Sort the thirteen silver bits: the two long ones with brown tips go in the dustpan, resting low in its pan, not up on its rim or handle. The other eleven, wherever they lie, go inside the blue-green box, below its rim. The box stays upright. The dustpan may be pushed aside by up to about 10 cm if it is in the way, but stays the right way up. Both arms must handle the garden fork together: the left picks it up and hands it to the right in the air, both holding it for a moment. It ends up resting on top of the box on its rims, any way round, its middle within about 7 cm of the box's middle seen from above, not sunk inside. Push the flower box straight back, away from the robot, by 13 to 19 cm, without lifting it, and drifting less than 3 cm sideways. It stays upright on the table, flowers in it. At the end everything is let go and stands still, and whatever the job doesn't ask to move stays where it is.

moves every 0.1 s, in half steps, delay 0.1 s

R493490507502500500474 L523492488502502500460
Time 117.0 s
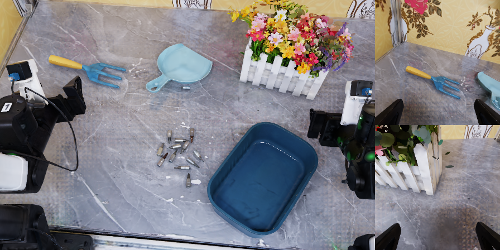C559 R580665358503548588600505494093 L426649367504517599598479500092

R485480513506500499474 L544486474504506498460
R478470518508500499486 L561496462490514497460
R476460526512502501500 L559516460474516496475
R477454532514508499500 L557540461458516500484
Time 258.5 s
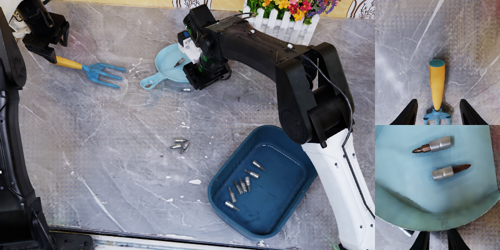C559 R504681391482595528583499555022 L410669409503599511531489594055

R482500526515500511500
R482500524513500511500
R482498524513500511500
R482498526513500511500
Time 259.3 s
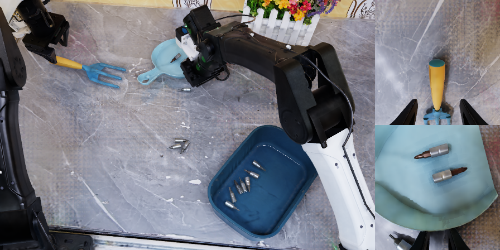C559 R501681396478591536583499555022 L410669409503599511531489594055

R491500511507500505500
R491500511507500505500
R491500509507500505500
R493500507505500506500
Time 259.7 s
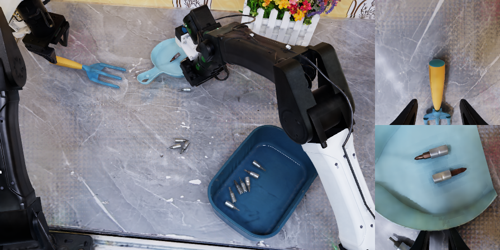C559 R501681397477590537583499555022 L410669409503599511531489594055

R494500505
hold
hold
hold
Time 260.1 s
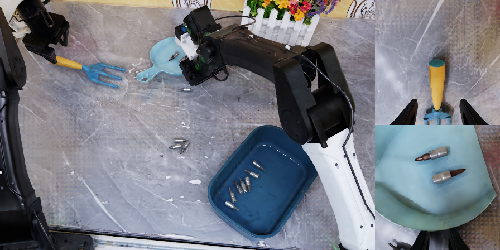C559 R500681398475588540584499555022 L410669409503599511531489594055

hold
R507496487492500497500
R512494477485500491500
R519490466481500488500
R524486460479500486500
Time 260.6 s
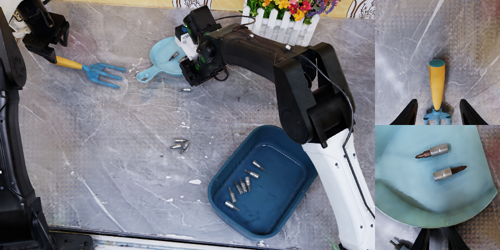C559 R501681397476590537584499555022 L410669409503599511531489594055

R518452476489500491500
R507412493500500498500
R501380506508500503500
R497360512515500507500
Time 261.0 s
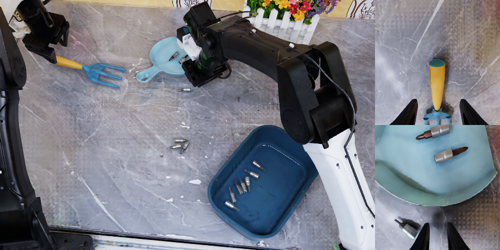C559 R503677393480593531584500555022 L410669409503599511531489594055

R499382508513484505500
R500418500506468499500
R499458490500454496500
R503484486497446492500
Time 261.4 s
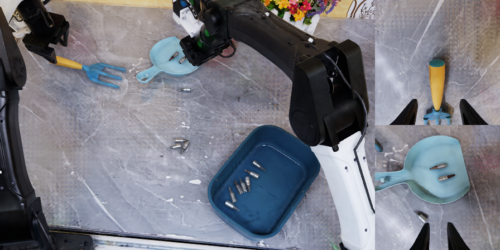C559 R500659395473589537579499561022 L410669409503599511531489594055

R500504482495444492500
R494518478495442494500
R488530479498440496500
R486544477496438496500
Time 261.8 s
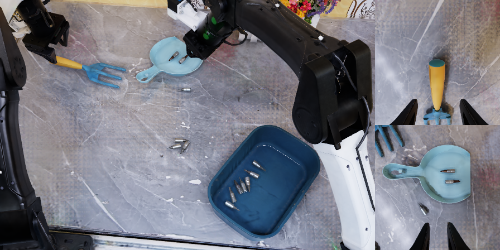C559 R500653393465588531562498578022 L410669409503599511531489594055

R486550479498438496500
R488548483500440498500
R490558481498440500500
R490564483498440502500
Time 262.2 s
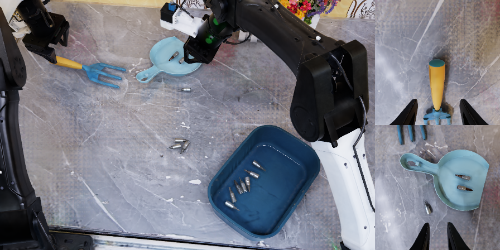C559 R498656391457588522539496592022 L410669409503599511531489594055

R493576485498440504500
R494588482496440504500
R498590482494452503500
R499584484492466503500
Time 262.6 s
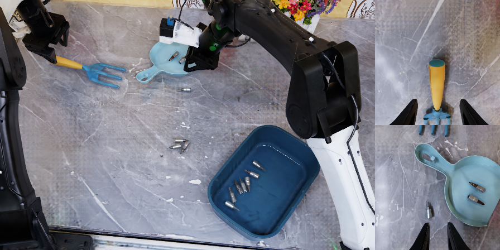C559 R497663390451587511514495599022 L410669409503599511531489594055

R501574484490478501500
R503566486490484501500
R505568487488490499500
R507570487488492497500
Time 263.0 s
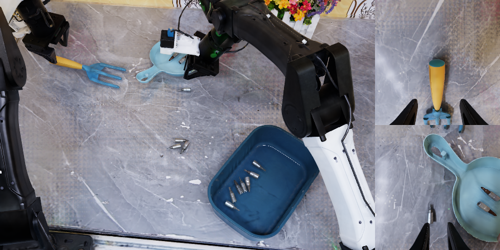C559 R496668389449586506504495600022 L410669409503599511531489594055

R509570485486494497500
R509568485486496497500
R509568485486496497500
R509568485486496497500
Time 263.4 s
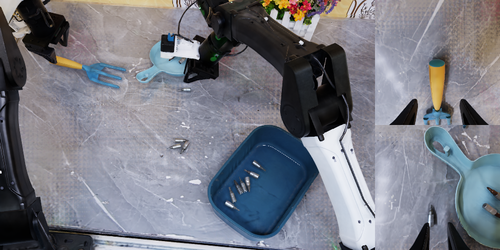C559 R496672388449586505502496600022 L410669409503599511531489594055

R509562485486498497500
R509558485486498497500
R509552487488498497500
R509548487488498497500
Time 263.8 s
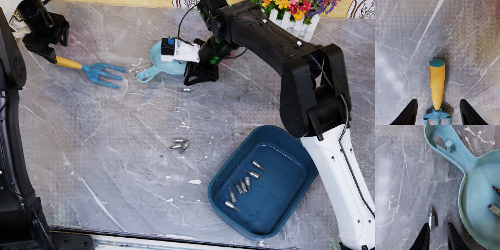C559 R497674388449586504502496600022 L410669409503599511531489594055

R509548487488498497500
R509550485488498497500
R509544487488498497500
R507528489492498497500
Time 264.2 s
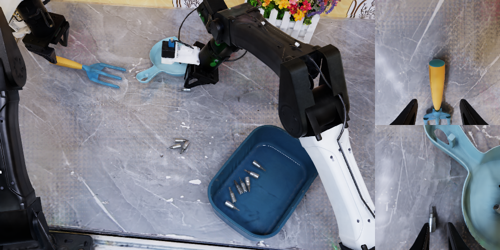C559 R497677388450587502502499600022 L410669409503599511531489594055

R503508494
R500492498
R498490500
R498492500
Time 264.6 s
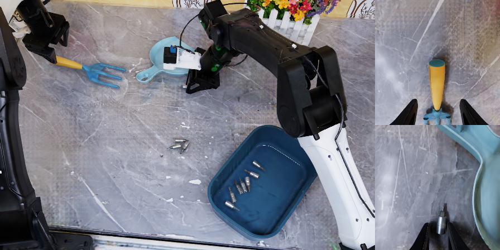C559 R498681387451587499501502600022 L410669409503599511531489594055

R498492500
R496492502
R496492504
R496492504
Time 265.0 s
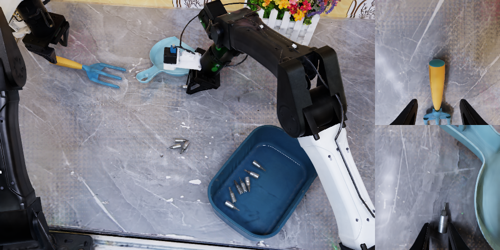C559 R498680387451587499501502600022 L410669409503599511531489594055

R496496502
R498498500
hold
R499502506
R495506511
R495508509
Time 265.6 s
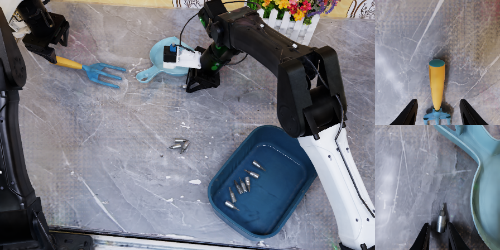C559 R498679387450587500501501600022 L410669409503599511531489594055

R498518502
R504522496496500498477
R504522496496500498477
R503520494496500498492
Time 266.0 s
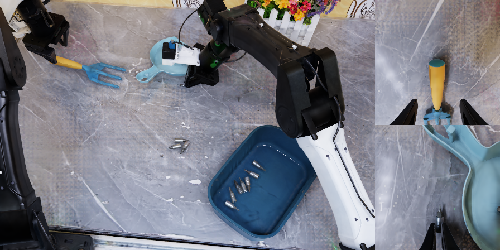C559 R497678389449586501501500600004 L410669409503599511531489594055

R505524491496500496500
R505522493496500496500
R505522493496500496500
R504484498500500498500
R500444502504500502500
R499406506510500503500
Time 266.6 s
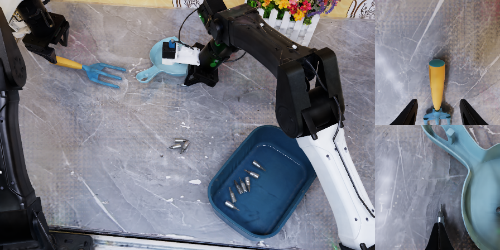C559 R497678389449586501501500600000 L410669409503599511531489594055

R495372513517502506500
R508366497516512504500
R524366480514522503500
R541378462512530501500
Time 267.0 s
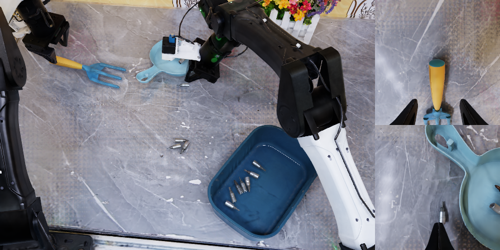C559 R498673386451587500503502600000 L410669409503599511531489594055

R543388468516534502500
R542408472518538502500
R544426472518540502500
R544432472518540502500
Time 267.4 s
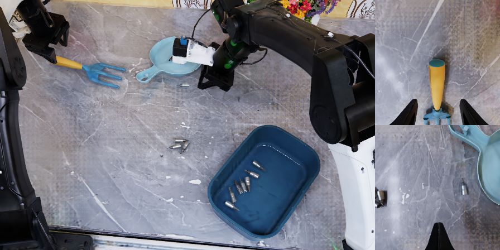C559 R506665374455589504516504599000 L410669409503599511531489594055

R546430474518542502500
R544424476520542504500
R546424476520542504500
R546430474520542504500
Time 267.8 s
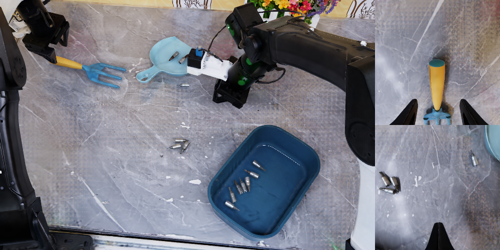C559 R515663364459591510533504594000 L410669409503599511531489594055

R548434471518542504500
R549438469518542504500
R551438467519544506500
R551440467519544506500
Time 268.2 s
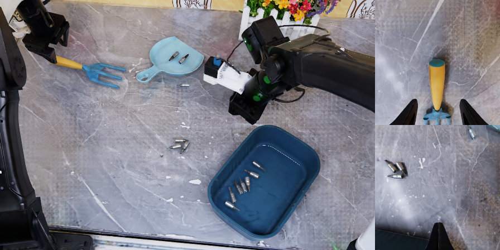C559 R523661354464592518549502587000 L410669409503599511531489594055

R551442467519544506500
R553444469519544506500
R553448467517544508500
R553462467517546508500
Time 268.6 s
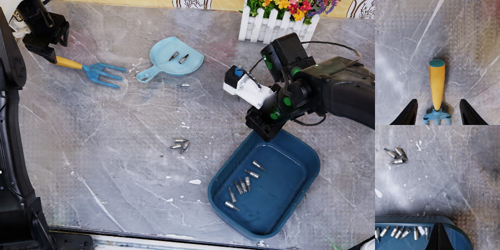C559 R531658344468591525564501577000 L410669409503599511531489594055

R555476467517546508500
R543504484517546508500
R528526501519546508500
R512534521517540506500
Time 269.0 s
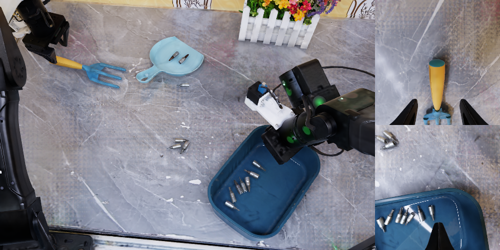C559 R540661334474591531577501563000 L410669409503599511531489594055

R503526530517532506500
R492512539517524506500
R490496539517516506500
R491492535516512504500
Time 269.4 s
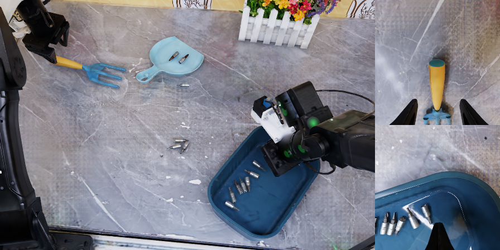C559 R542671333479592532585501553000 L410669409503599511531489594055

R493492531514508505500
R494496525514506503500
R494496523512504503500
R494492523512504503500
